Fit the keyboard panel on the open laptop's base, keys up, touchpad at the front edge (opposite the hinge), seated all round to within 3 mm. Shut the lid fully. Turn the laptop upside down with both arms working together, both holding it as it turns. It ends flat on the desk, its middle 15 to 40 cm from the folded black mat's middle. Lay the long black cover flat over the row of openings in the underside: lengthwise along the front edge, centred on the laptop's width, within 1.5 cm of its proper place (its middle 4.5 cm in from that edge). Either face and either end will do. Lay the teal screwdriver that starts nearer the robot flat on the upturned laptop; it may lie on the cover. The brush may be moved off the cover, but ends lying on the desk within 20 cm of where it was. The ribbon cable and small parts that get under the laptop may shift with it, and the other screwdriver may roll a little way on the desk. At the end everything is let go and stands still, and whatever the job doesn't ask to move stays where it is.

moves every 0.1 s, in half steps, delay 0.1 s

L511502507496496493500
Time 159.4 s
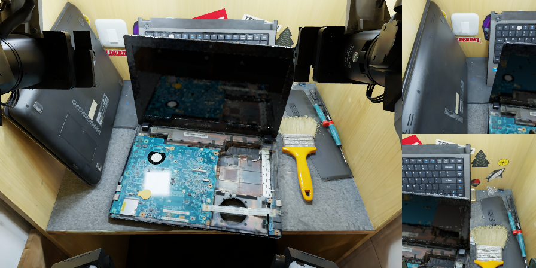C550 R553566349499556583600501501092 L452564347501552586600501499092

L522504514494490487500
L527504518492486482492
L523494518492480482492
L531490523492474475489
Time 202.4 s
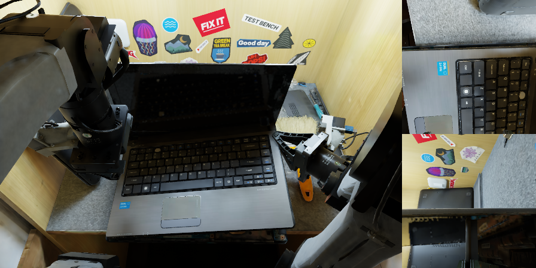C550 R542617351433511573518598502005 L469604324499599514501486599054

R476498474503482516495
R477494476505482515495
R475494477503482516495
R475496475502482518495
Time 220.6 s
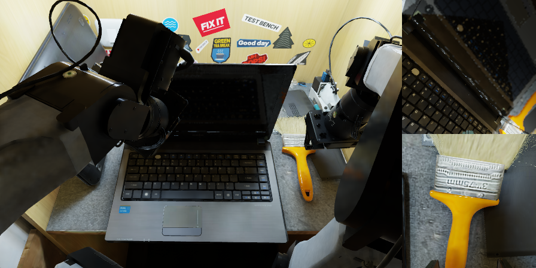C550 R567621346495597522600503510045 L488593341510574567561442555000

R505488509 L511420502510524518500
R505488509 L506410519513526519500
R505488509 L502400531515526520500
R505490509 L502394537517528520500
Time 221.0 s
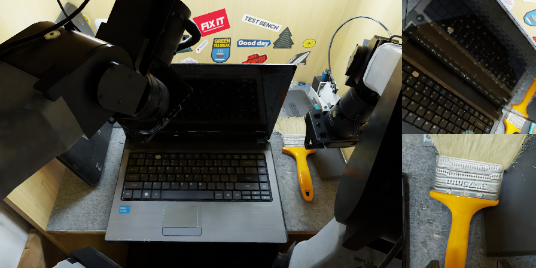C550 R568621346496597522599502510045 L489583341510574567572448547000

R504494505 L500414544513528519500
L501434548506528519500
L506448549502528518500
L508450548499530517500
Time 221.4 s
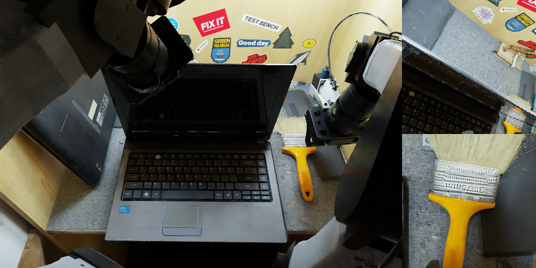C550 R568620347497597523599501510045 L489573348510574567581455537000

L507458552496528514500
L505468558492526513500
L505478559487526513500
L506482561487526511500
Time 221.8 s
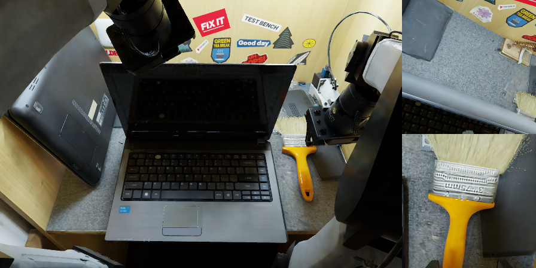C550 R568620347497597522599501510045 L489571356509580559589467532000

L505498553484528510500
L504516543480530511500
L504530537477530512500
L504534537477530512500
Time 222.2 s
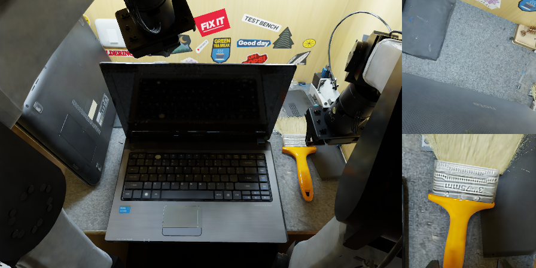C550 R568620347497597522600501510045 L489576363507589545594479527000

L504520501486536509500
L504510463492542509500
L504506431495546510500
L503510415493548511500
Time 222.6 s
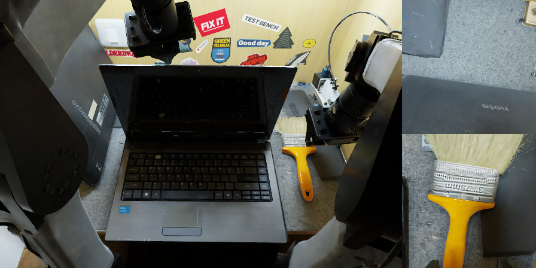C550 R568620347497597522600501510045 L489580364507593536598487513000

L498514408492546513500
L493518405490546514500
L490516415492540513500
L488518420494540513500
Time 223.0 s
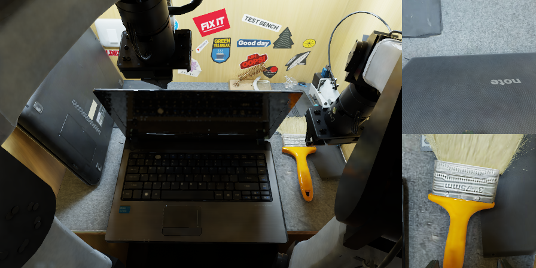C550 R568620347497597522600501510045 L489583351508595531600493495000

L488522420496540512500
L487522424496538512500
L486526427498540511500
L486532429498542511500
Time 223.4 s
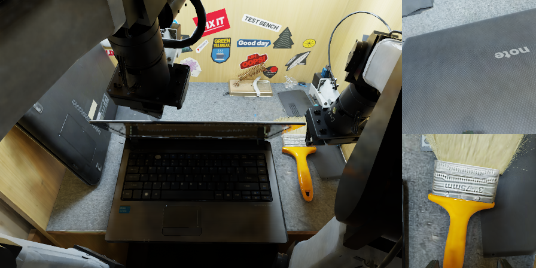C550 R568620347497597522600501510045 L487588337506597524597500476000

L488526439497538510500
L490536446501542510500
L493550454505546509500
L493562454504550511500
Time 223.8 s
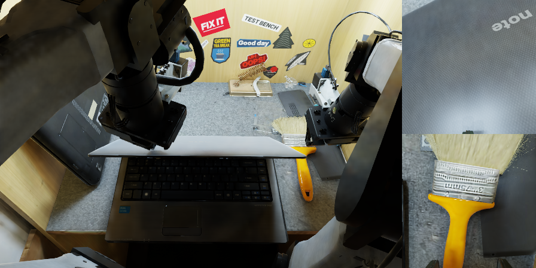C550 R568620347497597522600501510045 L485595326505598520591504458000

L490564457504552511500
L493546473503540508500
L497548478503540508500
L502556482504544507500
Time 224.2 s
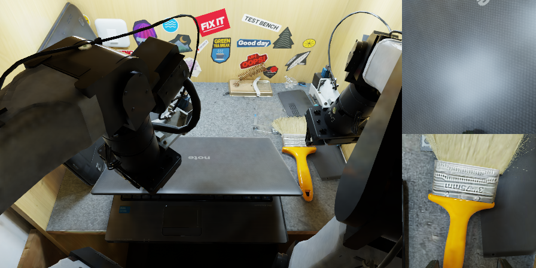C550 R568620347497597522600501510045 L483606319504598519579509440000

L502546482502538506500
L501550485502540506500
L506558492506544504500
L504546492504536505500
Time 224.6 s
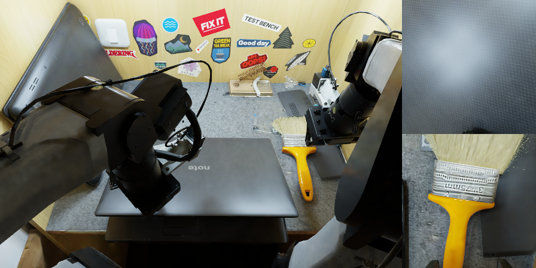C550 R568620347497597522600501510045 L483616315503598518566511426000

L504548492500538506500
L506554500499540504500
L502562493494538506500
L498558488488534508500
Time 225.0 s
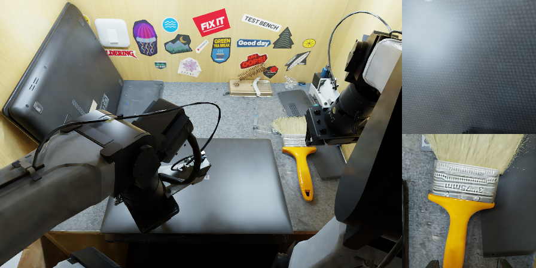C550 R568620347497597522600501510045 L483626314502599516552513416000

L496538482487524506500
L495522479488516502500
L503502484497510505500
L510492486504506511500
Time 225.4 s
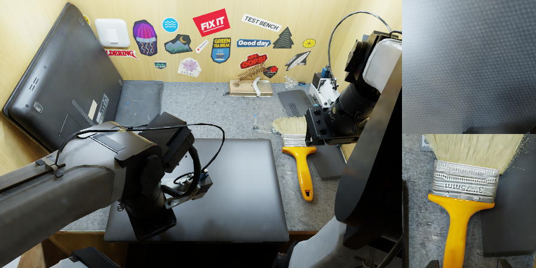C550 R568620347497597522600501510045 L482631312499599513543512410000

L516480492511502515500
L518470504518496515500
L523464511525494513514
L527460516531496511510
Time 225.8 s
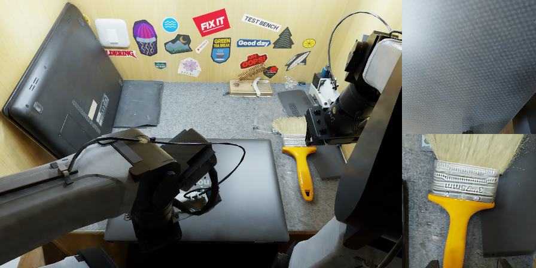C550 R568620347497597522600501510045 L483631308491599514535516408000

L524462515530496509506
L522466516525494506500
L523468518527494504521
L525470513528498501521
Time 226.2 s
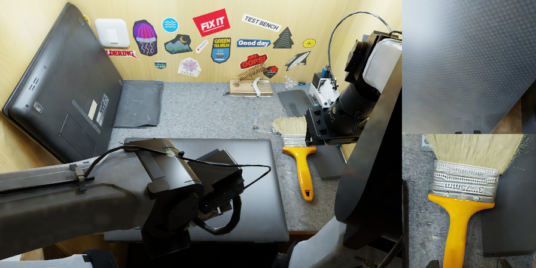C550 R568620347497597522600501510045 L485627308481595526529531409016

L525470511530500500510
L525472511529500499500
L522474514522496497500
L520478514515494493500
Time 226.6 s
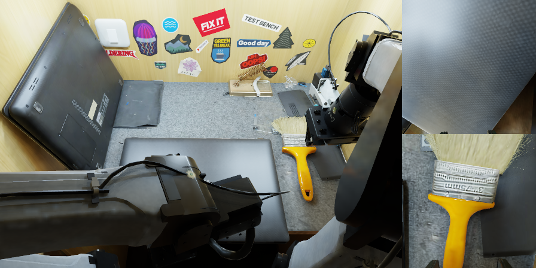C550 R568620347497597522600501510045 L487625307478590537523542412031

L517480513510494492500
L518482511508498491500
L518482509506498492500
L518484509504498492500
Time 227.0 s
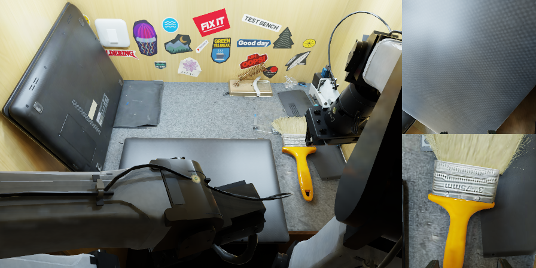C550 R568620347497597522600501510045 L487625308477589540525545414031

L518484509504498492500
L518484509504500492500
L518484509504500492500
L518484509504500492500
L518484509504500492500
L518484509504500492500
L515486506502500493500
L510490503
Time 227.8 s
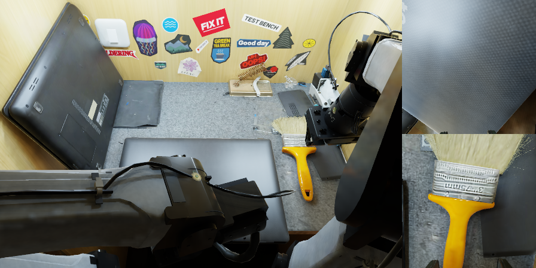C550 R568620347497597522600501510045 L488624309478588541525546415031

L505494503
L503496501
hold
L503498501
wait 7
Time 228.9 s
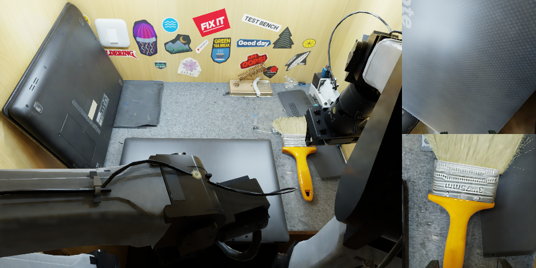C550 R568620347497597522600501510045 L489623309479589542526546415031

hold
hold
hold
L497504492513506506512
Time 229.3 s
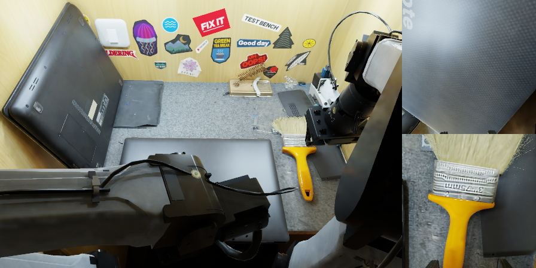C550 R568620347497597522600501510045 L489623309480589542526546415031

L493510485528512514512
L496510487541516514513
L489514493546512512508
L494510500553510505505
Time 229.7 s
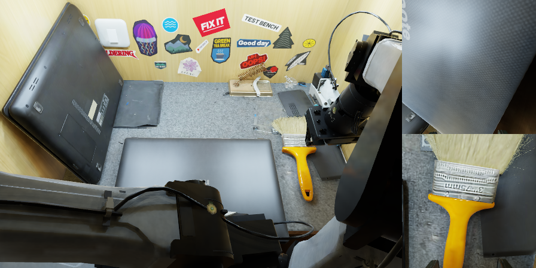C550 R568620347497597522600501510045 L491623306482582554513556418048

L497510503555510500500
L499512504556510496500
L504512505554512492500
L499520511539506491500
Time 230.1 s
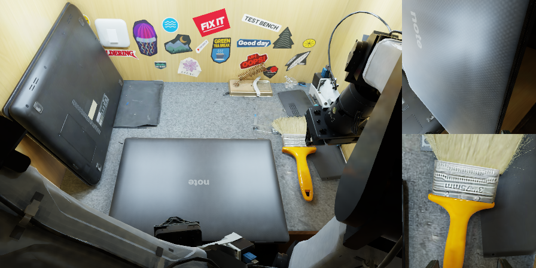C550 R568620347497597522600501510045 L493625304486566574502574433051

L494526515524502490500
L491526516515498493500
L486522513511500501500
L484520514508500504500
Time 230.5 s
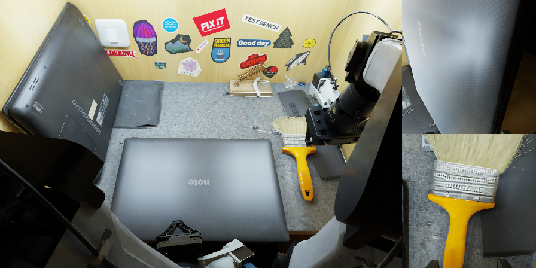C550 R568620347497597522600501510045 L495628304490559580505581441051

L481520513508500504500
L481516513506502506500
R499500498503502501500 L484508508506500504500
R501498497505504503500 L489502504503498501500
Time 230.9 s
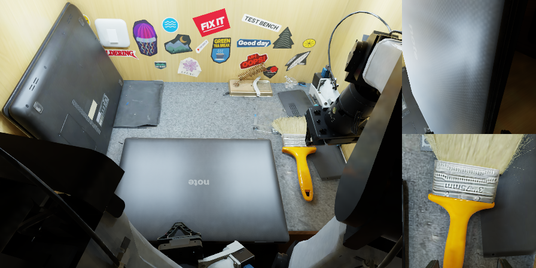C550 R568620347497597522600501510045 L495631304491558581506581442051

R501498496505504503500 L491502503
R499500496505504503500 L492504503
R499500496 L492504503
R498500494 L492504503
R496500493 L492504503
